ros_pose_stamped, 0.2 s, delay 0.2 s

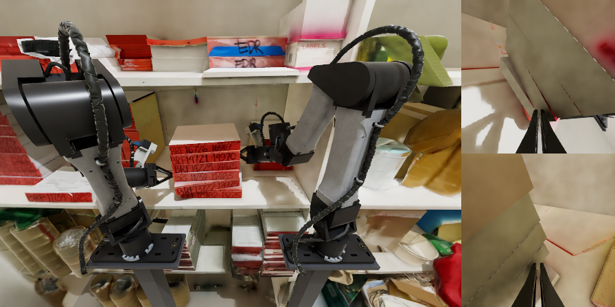R 333 -31 95, 56 75 -35, 68 -66 -33, 7. L 200 206 92, 62 -68 -39, -44 -72 53, 6. Camera -249 2 430, 87 0 -49, 1 -100 0
right_pose: {position: {x: 0.3332, y: -0.0314, z: 0.0948}, orientation: {x: -0.788, y: -0.229, z: -0.456, w: 0.344}}
right_gripper: {position: 0.0072}
left_pose: {position: {x: 0.1997, y: 0.2058, z: 0.0920}, orientation: {x: 0.830, y: -0.085, z: 0.413, w: 0.364}}
left_gripper: {position: 0.0061}

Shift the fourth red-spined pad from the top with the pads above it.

right_pose: {position: {x: 0.3238, y: -0.0089, z: 0.1123}, orientation: {x: -0.762, y: -0.270, z: -0.462, w: 0.364}}
right_gripper: {position: 0.0084}
left_pose: {position: {x: 0.1998, y: 0.2039, z: 0.0930}, orientation: {x: 0.829, y: -0.084, z: 0.411, w: 0.370}}
left_gripper: {position: 0.0072}
